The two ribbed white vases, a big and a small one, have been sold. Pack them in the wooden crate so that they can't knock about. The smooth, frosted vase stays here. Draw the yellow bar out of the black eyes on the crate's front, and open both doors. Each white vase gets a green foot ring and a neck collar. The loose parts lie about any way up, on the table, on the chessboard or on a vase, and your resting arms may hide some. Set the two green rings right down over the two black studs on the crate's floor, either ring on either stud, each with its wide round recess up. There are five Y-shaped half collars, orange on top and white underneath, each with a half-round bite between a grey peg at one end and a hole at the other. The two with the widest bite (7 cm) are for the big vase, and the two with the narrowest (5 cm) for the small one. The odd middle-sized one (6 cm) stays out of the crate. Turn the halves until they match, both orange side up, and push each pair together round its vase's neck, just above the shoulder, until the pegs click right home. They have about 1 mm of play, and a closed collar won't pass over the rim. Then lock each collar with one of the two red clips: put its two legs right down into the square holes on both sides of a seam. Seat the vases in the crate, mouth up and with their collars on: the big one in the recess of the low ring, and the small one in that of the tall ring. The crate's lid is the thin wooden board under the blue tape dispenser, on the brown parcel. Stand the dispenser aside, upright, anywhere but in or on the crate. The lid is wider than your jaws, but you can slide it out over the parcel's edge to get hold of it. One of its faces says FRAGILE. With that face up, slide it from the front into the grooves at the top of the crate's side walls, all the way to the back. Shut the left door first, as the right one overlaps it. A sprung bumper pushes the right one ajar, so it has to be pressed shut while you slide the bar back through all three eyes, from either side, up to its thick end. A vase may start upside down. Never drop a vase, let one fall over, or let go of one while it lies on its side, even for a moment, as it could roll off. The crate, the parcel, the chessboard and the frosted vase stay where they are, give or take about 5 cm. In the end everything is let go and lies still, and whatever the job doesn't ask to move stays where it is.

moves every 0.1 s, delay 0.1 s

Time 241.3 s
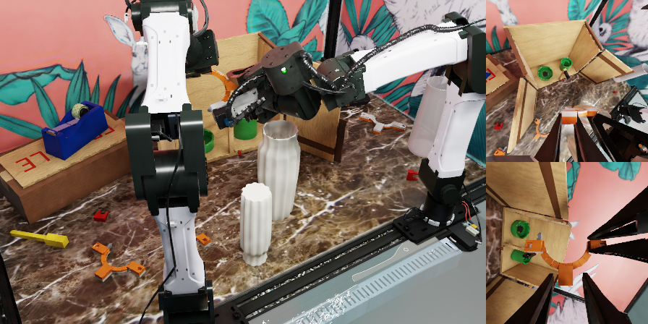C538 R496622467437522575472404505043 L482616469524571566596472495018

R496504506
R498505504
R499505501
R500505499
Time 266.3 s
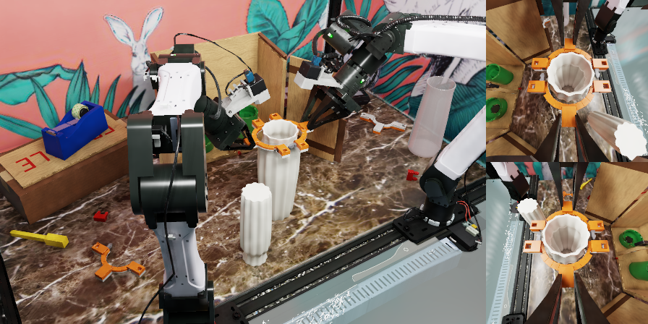C538 R534645463435569469457499590019 L504646449563572529544498410019

R501505500 L500503499
R502505499 L500503498
R502505499 L500503498
R502505499 L500503498
R502505499 L500502499
R502505499 L499502498
R502505499 L499502498
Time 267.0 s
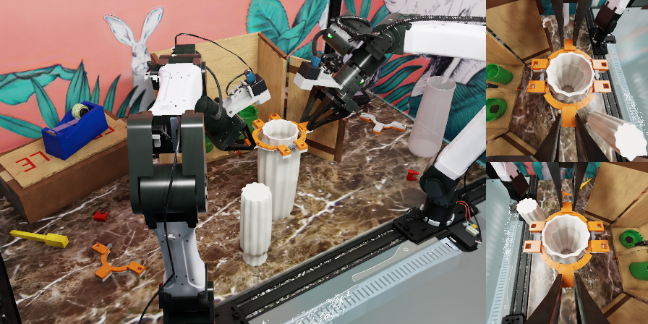C538 R534645463435570469457500590019 L504646449563572529545498410019

R502503499 L499502498
L499502498
L499502498
hold
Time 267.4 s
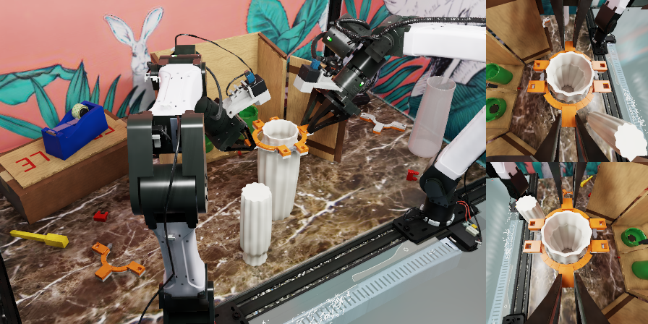C538 R534647462436570469457501590019 L504646449563572529545498410019

hold
hold
hold
hold
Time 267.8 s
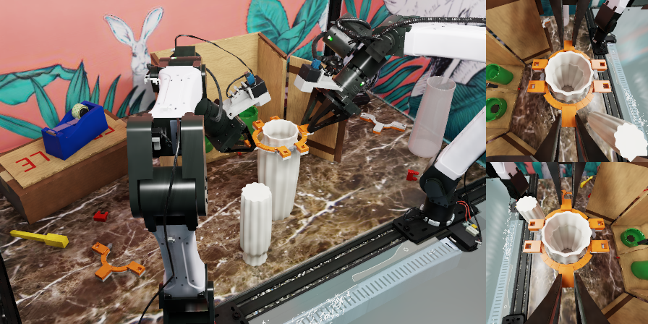C538 R534646462435570469457500590019 L504646449563572530545499410019

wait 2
R499500500 L501501500499501500490
R498500500499500499490 L502501501
R498500500 L502501501
R497500500 L502502501
R497500500 L502502502
R496500500 L503502503498501500490
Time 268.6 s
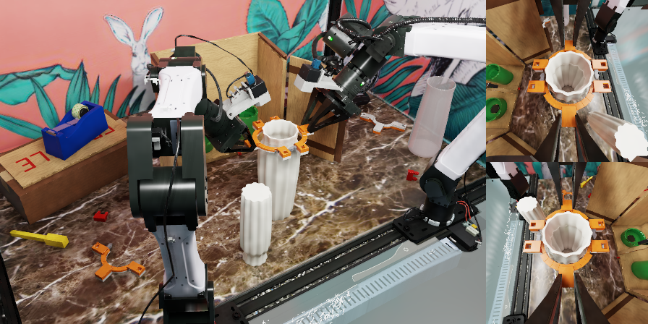C538 R534646462435570469457500590019 L504646449563572530545499410019

R497500501 L503502504
R498501501499500498490 L503502504
R496500502500500499490 L503501505
R495499502 L504499504499501499490
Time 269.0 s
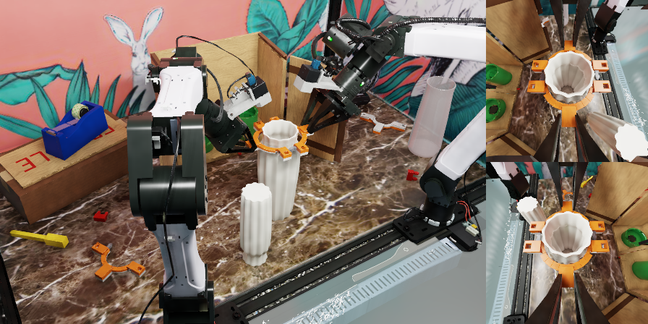C538 R534646462436570469457501590019 L505647449563572529544498410019

R494496500499500501490 L504499502498501499490
R494494499498499502490 L504500500497501498490
R494493498498498502490 L503501499496500499490
R495493496497498502490 L502503497495500500490
